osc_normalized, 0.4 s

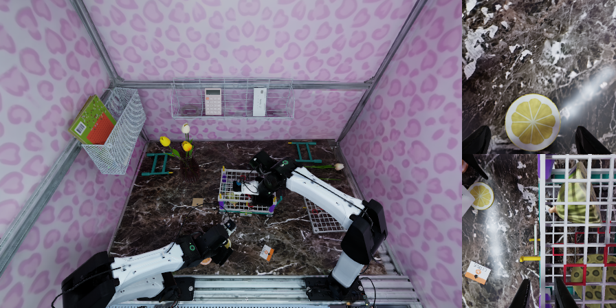R 273 -23 168, 3 33 -94, 100 -8 1, 21. L 149 103 37, 36 -36 -86, -71 -71 1, 76. Camera -81 59 886, 63 1 -77, 0 -100 -1

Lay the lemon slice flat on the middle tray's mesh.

[0.000, -0.125, 0.214, 0.041, 0.007, -0.078, 0.52, 0.000, 0.006, -0.092, 0.030, 0.018, 0.006, -0.64]
